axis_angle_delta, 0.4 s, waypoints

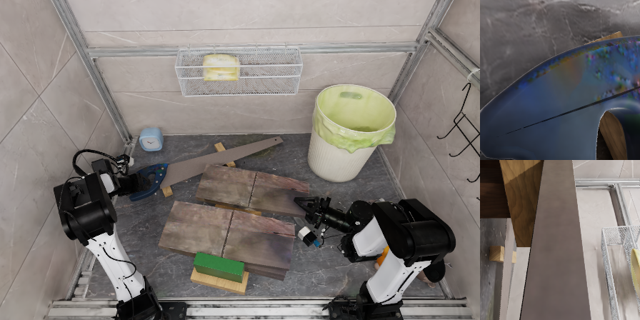R 294 -136 149, 48 88 0, 1 0 100, 19. L 458 435 33, 61 -31 -73, 2 -91 41, 37. Camera -134 34 876, 64 1 -77, 0 -100 -2

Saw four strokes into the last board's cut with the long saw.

right position: 0.0 0.0 0.0; rotation: -0.06 -0.56 -0.82 0.1; gripper: 0.0
left position: 0.0 0.3 -0.2; rotation: 0.61 0.51 0.60 0.8; gripper: 3.6
